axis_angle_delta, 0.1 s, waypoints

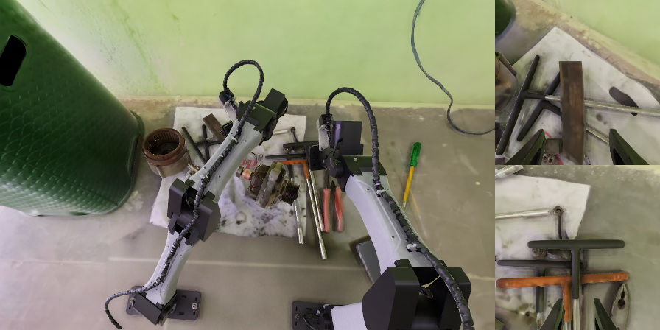R 451 -181 104, 52 10 -85, 18 -98 -1, 29. L 519 92 111, 44 54 -72, 70 -70 -10, 62. Camera 148 2 756, 35 4 -93, 8 -100 -1

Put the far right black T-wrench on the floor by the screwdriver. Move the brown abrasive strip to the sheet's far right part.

right position: 0.0 0.2 -0.6; rotation: -0.19 0.93 0.31 0.6; gripper: 2.8
left position: -0.4 0.3 -0.1; rotation: 0.90 0.43 -0.04 2.7; gripper: 6.2
